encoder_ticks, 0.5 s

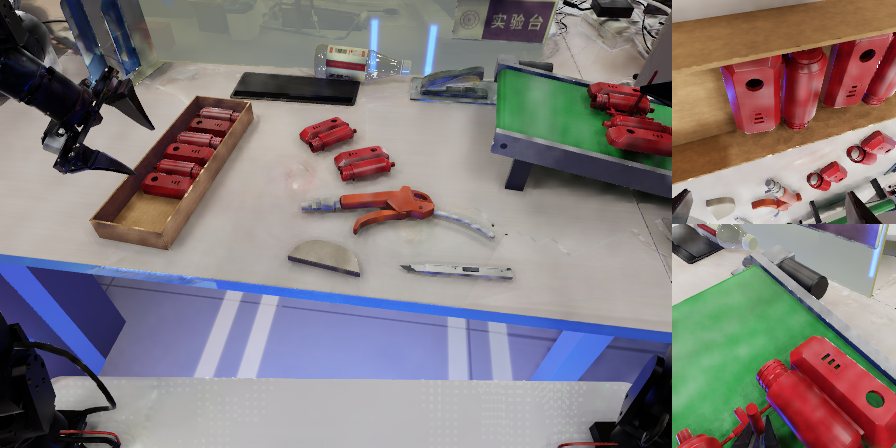R joints -38 120 95 -41 -64 -59, 461 -454 135, 67 61 -43, 64 -76 -9, 4. L joints 15 108 84 -61 34 -59, 381 299 97, 19 -52 -83, 92 -20 33, 77. Camera -143 -15 491, 69 3 -73, 2 -100 -2
1619,3417,3134,1582,1325,1376,4,2223,3280,3006,1355,2434,1376,77

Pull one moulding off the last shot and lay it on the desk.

1837,3233,3055,1641,1478,1489,0,2223,3280,3006,1355,2434,1376,77
